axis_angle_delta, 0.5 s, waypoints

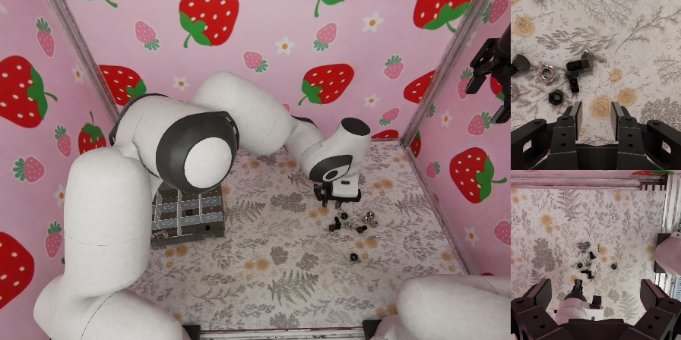R 321 -385 519, 0 0 -100, -100 -1 0, 85. L 384 -183 93, 0 -1 -100, 12 99 -1, 29. Camera -114 53 866, 64 0 -77, -2 -100 -2

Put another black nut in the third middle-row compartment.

right position: 0.0 0.0 0.0; rotation: 0.33 -0.95 0.00 0.1
left position: 1.0 -6.3 -1.8; rotation: 0.17 0.23 -0.96 1.6; gripper: 2.9
